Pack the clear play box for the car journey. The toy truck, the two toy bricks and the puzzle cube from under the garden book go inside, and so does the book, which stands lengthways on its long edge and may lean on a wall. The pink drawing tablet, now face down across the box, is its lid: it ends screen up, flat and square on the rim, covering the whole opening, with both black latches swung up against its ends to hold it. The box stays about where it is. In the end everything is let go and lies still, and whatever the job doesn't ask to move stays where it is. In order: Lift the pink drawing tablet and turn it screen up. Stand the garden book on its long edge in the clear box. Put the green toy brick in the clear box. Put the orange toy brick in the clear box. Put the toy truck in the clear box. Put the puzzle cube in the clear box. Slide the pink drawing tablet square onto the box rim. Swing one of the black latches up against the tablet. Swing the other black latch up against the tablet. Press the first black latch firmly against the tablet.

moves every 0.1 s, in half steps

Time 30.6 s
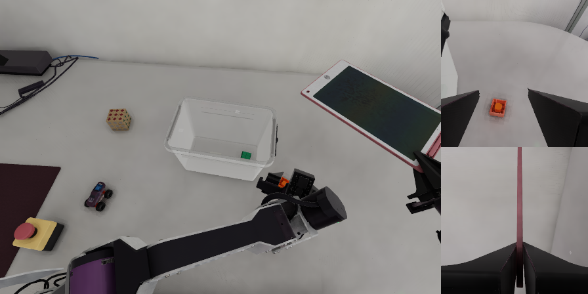C560 R594592303480500598495600499006 L546631305540561569589493455064

L490556503505500506500
L493546507
L495540508
L495538507503500506500
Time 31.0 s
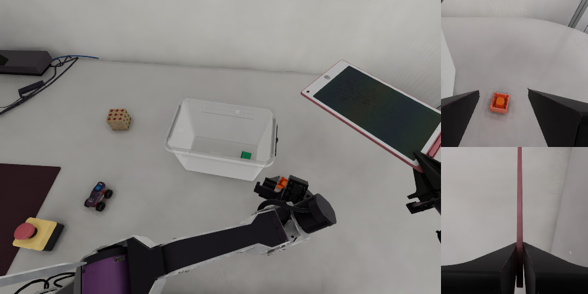C560 R594592303480500598495600499006 L546639306539560570589495455064

L495532507
L495526507
L495522507
L495520507
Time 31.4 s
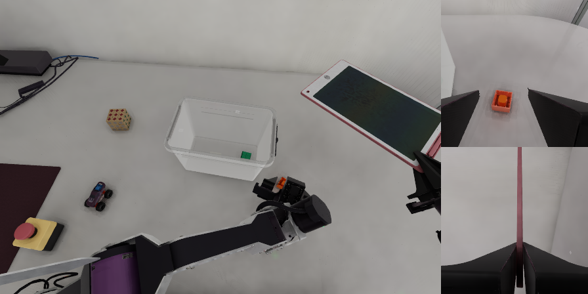C560 R594592303480500598495600499006 L545643307538559571589497455064

L494522505502500502500
L496522504
L496518502
L496510500
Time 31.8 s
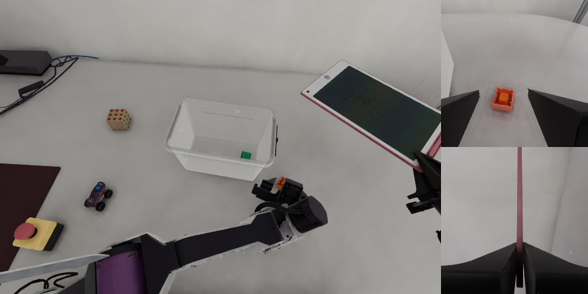C560 R594592303480500598495600499006 L545646307538559572589497455064

L496504500
L496502500
hold
hold
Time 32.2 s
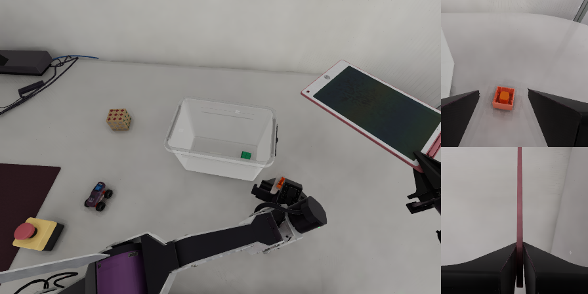C560 R594592303480500598495600499006 L545647307537559571589498455064

hold
hold
hold
L505516510494492505500
L510530517487484507500
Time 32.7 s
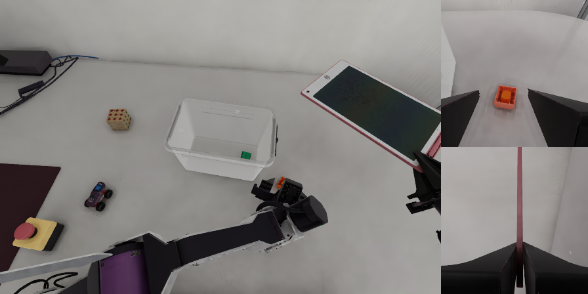C560 R594592303480500598495600499006 L545648308534562571591499458064

L514538521490488505500
L512540521
L508544519
L508546517
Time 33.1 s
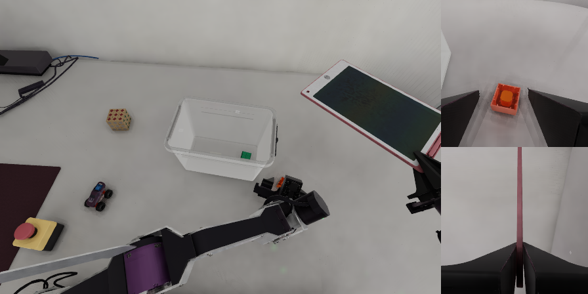C560 R594592303480500598495600499006 L546655312530564571592500462064

L507528511498500498460
L504512504498500498460
L504500500498500498460
L506496499500500498469
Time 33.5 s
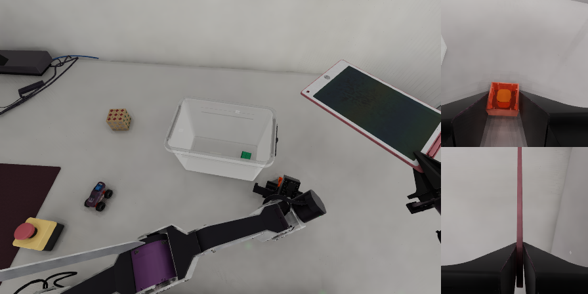C560 R594592303480500598495600499006 L546658313529565570592499462031

L504498500500502498470
L504498498500500498471
L502498498500500500471
L500478500
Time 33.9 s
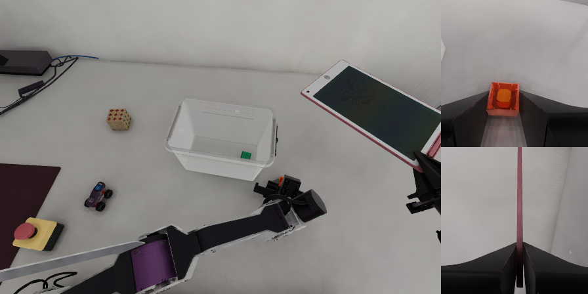C560 R594592303480500598495600499006 L547658313530564570592499462030

L500454500
L504430502
L508418501
L506418501
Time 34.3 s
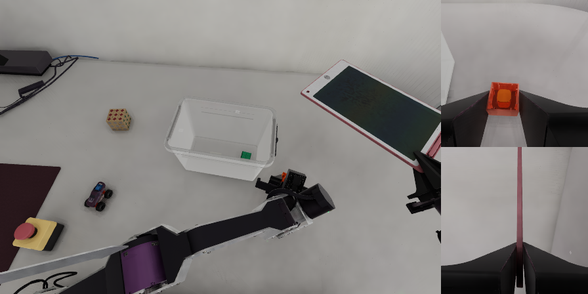C560 R594592303480500598495600499006 L546649313529565570592500462030

L504422500
L502448500
L504474500
L502494500
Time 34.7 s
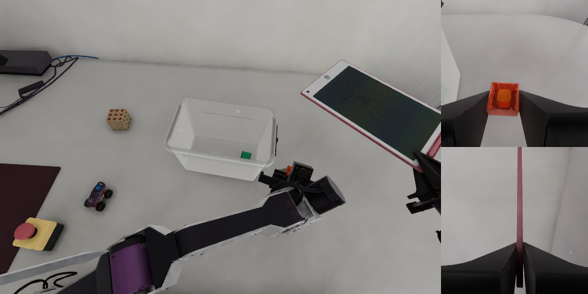C560 R594592303480500598495600499006 L547638313531564571592498462030

L498504500
hold
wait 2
L502458496498500498490
L501416492496500496490
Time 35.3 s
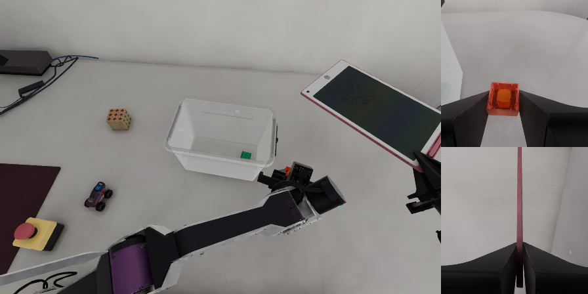C560 R594592303480500598495600499006 L546639313529566570592500462030

L501378494493500489490
L500362496492500481490
L483378512488498483490
L468400529487498485490
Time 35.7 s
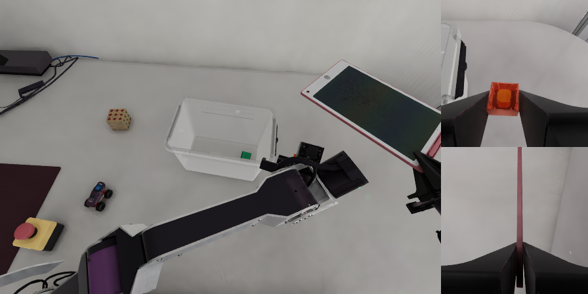C560 R594592303480500598495600499006 L545616312534569564592490461030

L454428544487496487490
L444450549487496489490
L451466540489496493490
L445484539488496495490
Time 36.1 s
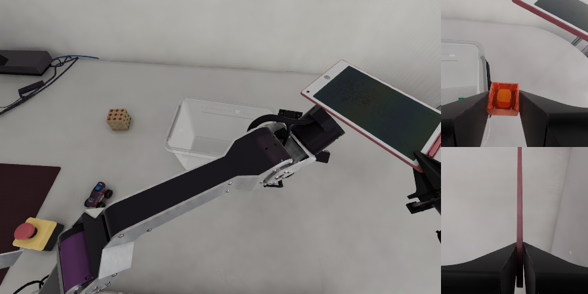C560 R594592303480500598495600499006 L536608320538572558591481465030

L441494539486496495490
L439498540486496495490
L440510545486496495490
L442524545484496495490
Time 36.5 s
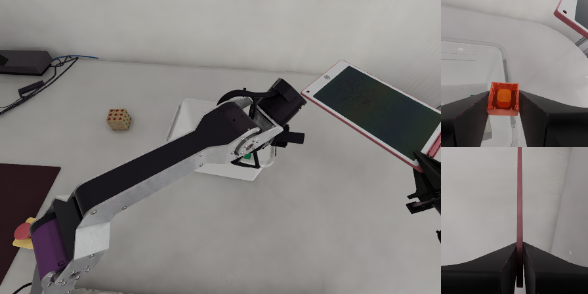C560 R594592303480500598495600499006 L527608326539576551591474468030

L447530541486496497490
L457542540486496497490
L463556535486498497490
L465562537486498497490
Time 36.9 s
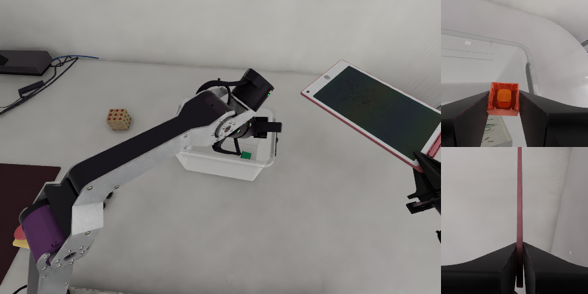C560 R594592303480500598495600499006 L519615333542579544591468472030

L474550524490498501490
L482552522490498499490
L488560519488500497490
L484572524488498497490
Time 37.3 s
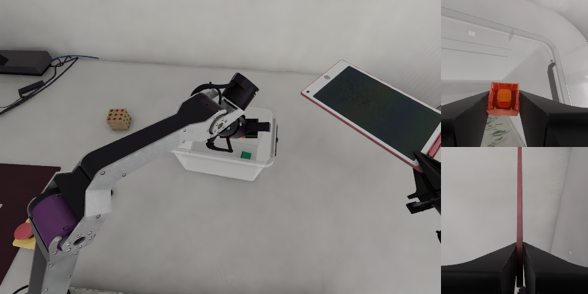C560 R594592303480500598495600499006 L516624337543582539590464475030

L482560520490498501490
L489562515490498501490
L499566516490498499490
L503570516490498497490
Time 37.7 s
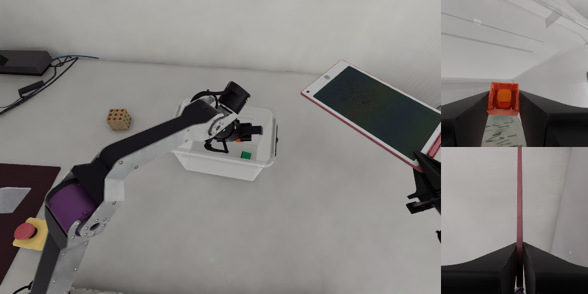C560 R594592303480500598495600499006 L514637341543584533590462479030

L501552510492498499490
L499542508
L505534508498498498490
L504534504
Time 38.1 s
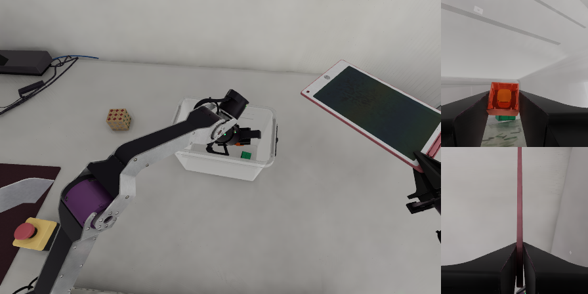C560 R594592303480500598495600499006 L514644343543585532590461480030

L500538502496500500490
L500526502
L498520502
L500518500
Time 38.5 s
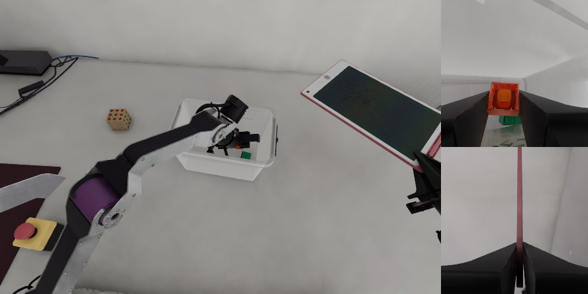C560 R594592303480500598495600499006 L514650343543585530590462481030

L500516500
L500518498
L500520498
L500520498
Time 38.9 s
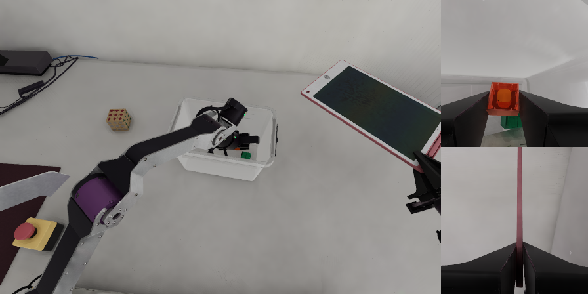C560 R594592303480500598495600499006 L514653343543585531590461481030

L500514498498498500514
L500508498498500500514
L500502500498500500512
hold
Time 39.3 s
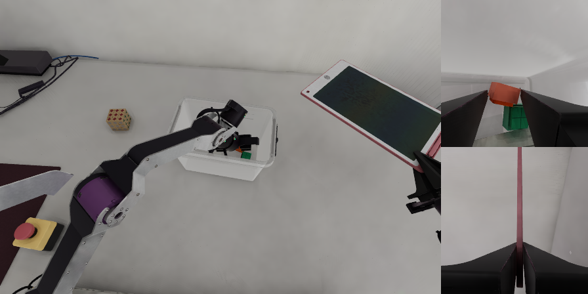C560 R594592303480500598495600499006 L514654343543585530590461481043

hold
hold
hold
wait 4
L500500500500500500511
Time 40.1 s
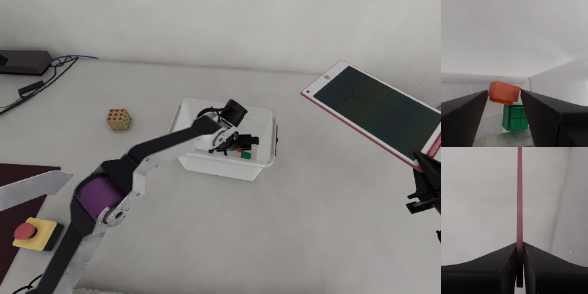C560 R594592303480500598495600499006 L514654343543585530590461481043

L500500500500500500511
L500500500500500500506
hold
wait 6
L494470499
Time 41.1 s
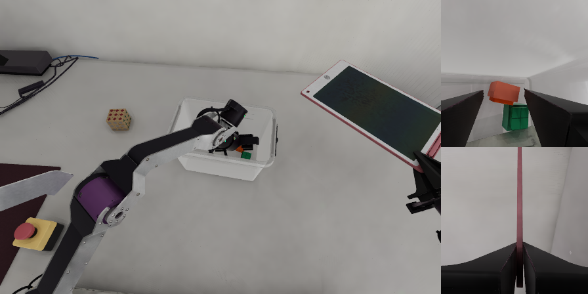C560 R594592303480500598495600499006 L514654343542586529590462482053

L488438497
L469406493502502502500
L457386488504504504500
L438388479503504506500
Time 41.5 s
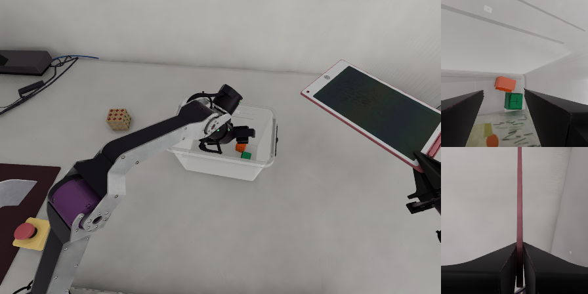C560 R594592303480500598495600499006 L507639340540587528591464481053

L429400472503504508500
L423408467501502510500
L423408465503502510500
L421408465505504508500
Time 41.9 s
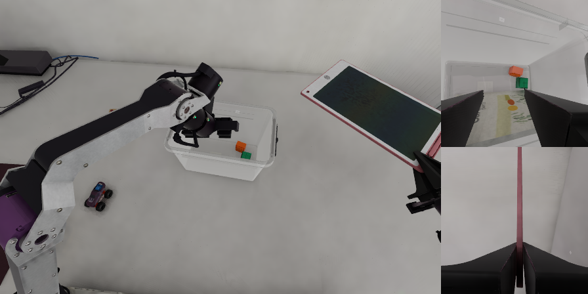C560 R594592303480500598495600499006 L493622334535590526593470478053

L418412463505504508500
L423430467503502508500
L429446470503502506500
L433458472503502506500
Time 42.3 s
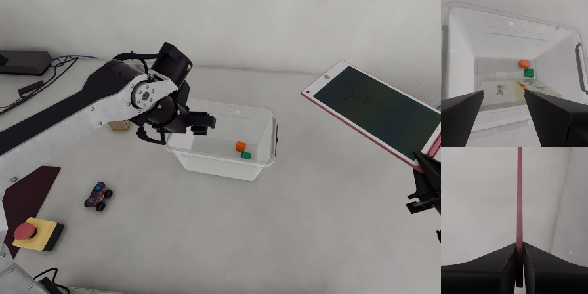C560 R594592303480500598495600499006 L479610328531591527594475475053

L456478482
L454488482500500504500
L440494475501502506500
L423496471499502508500
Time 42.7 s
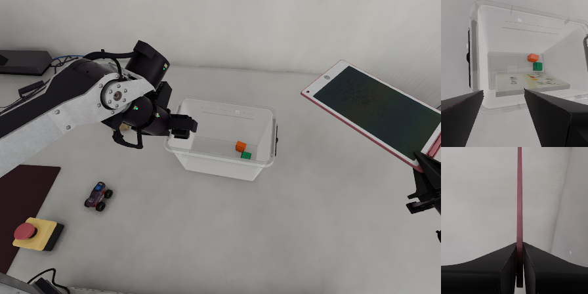C560 R594592303480500598495600499006 L469608324528592526594479474053

L450492480
L452500480500500504500
L444512475
L427520472499500506500
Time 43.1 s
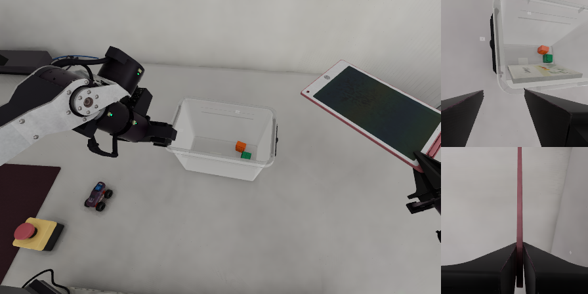C560 R594592303480500598495600499006 L460609321526593525594481473053

L450510482
L454512482500500504500
L446522477
L431528472498502504500
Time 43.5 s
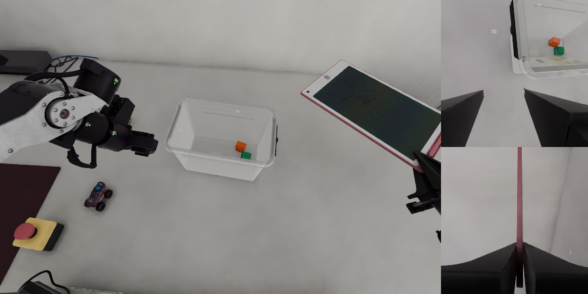C560 R594592303480500598495600499006 L450611317524594525595484472053

L454518480
L454518482500498504521
L446524477501502506521
L433532470499500506511
